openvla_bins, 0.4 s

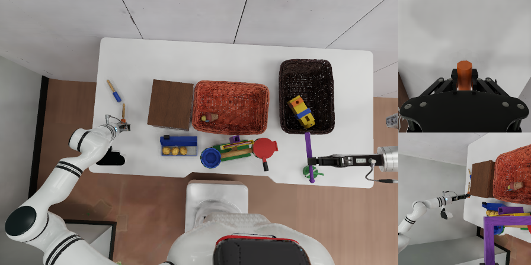R 293 74 574, -89 9 45, 45 2 89, 12. L -309 -30 902, -5 -17 98, -100 -2 -6, 17. Camera 955, -1 -8 -100

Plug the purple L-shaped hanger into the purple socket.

85 125 116 125 91 126 0 128 128 128 128 128 128 0
